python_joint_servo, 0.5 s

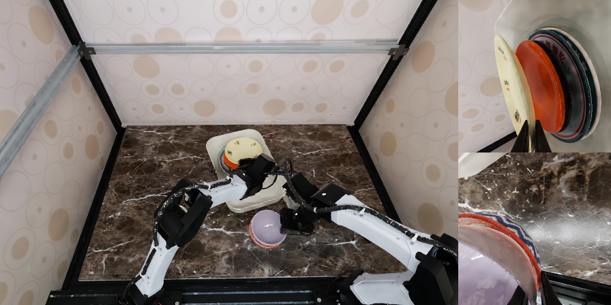R joints 37 77 55 -57 -13 40, 186 -121 112, 2 30 -95, -5 -95 -30, 13. L joints -46 125 88 -8 -40 57, 460 -14 100, 84 6 -54, -53 -5 -84, 7. Camera -116 67 894, 62 -2 -78, -2 -100 1
right.servo_j([0.654, 1.343, 0.960, -0.988, -0.232, 0.705])
right.gripper.move(0.013)
left.servo_j([-0.795, 2.185, 1.542, -0.134, -0.705, 0.998])
left.gripper.move(0.007)

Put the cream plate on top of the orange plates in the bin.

right.gripper.move(0.000)
left.servo_j([-0.784, 2.237, 1.499, -0.050, -0.687, 1.010])
left.gripper.move(0.021)
